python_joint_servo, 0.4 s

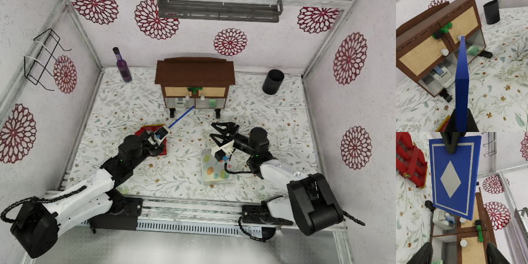R joints 22 77 22 45 -41 -79, 279 -71 182, 45 89 -11, 29 -3 96, 56. L joints -35 52 19 15 -3 23, 266 122 174, 81 -52 -29, -59 -70 -39, 7. Camera -122 -21 935, 46 1 -89, 5 -100 1
right.servo_j([0.376, 1.342, 0.388, 0.788, -0.722, -1.372])
right.gripper.move(0.056)
left.servo_j([-0.616, 0.902, 0.335, 0.263, -0.052, 0.402])
left.gripper.move(0.007)

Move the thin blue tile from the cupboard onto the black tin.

left.servo_j([-0.579, 0.846, 0.370, 0.204, 0.048, -0.197])
left.gripper.move(0.000)
